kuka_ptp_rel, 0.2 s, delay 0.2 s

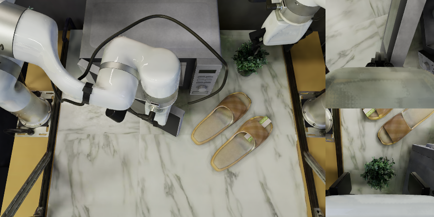R joints -22 -40 -40 1 79 62, 111 -267 276, 0 0 -100, -9 100 0, 88. L joints -10 1 -73 1 70 -174, -86 57 246, 1 0 -100, 96 -29 1, 0. Camera -321 50 972, 33 0 -94, 0 -100 0

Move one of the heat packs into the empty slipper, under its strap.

R: GRIP(88.7)
L: PTP_REL {A1 3.47, A2 2.05, A3 -2.70, A4 -0.01, A5 0.71, A6 -0.34}
